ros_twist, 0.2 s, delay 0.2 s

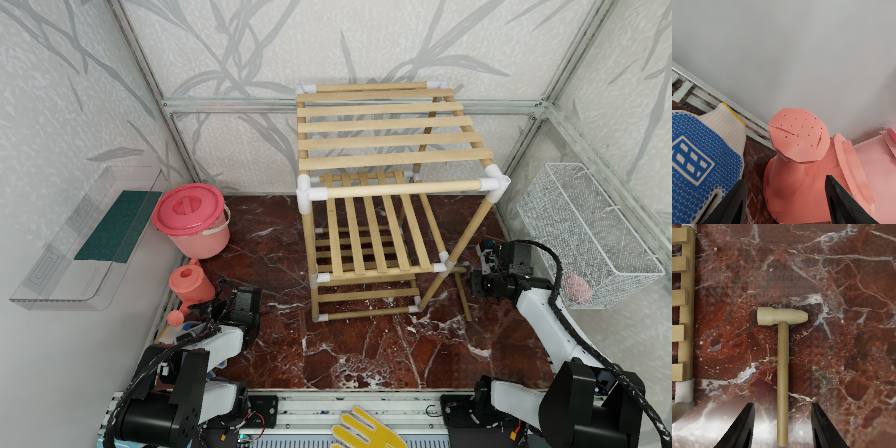R 301 -338 114, 53 1 -85, 1 -100 -1, 40. L 208 439 93, 28 93 -25, 61 3 79, 53. Camera -120 64 893, 63 -1 -78, 0 -100 1

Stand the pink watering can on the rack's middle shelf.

right_twist: {linear: {x: 0.000, y: 0.000, z: 0.000}, angular: {x: 0.00, y: 0.00, z: 0.00}}
right_gripper: {position: 0.039}
left_twist: {linear: {x: 0.024, y: 0.078, z: -0.023}, angular: {x: 0.00, y: 0.03, z: 0.01}}
left_gripper: {position: 0.053}
